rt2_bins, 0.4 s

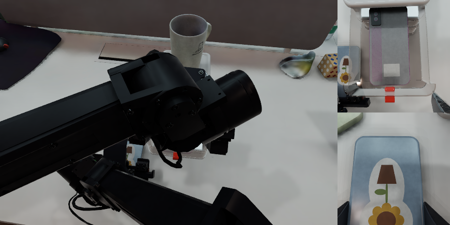R 321 100 15, 65 0 -76, 2 -100 2, 74. L 315 -35 208, 51 4 -86, 2 -100 -3, 87. Camera 74 -48 601, 58 8 -81, 14 -99 0

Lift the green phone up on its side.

0 127 128 136 128 128 129 96 139 147 128 128 128 134 0
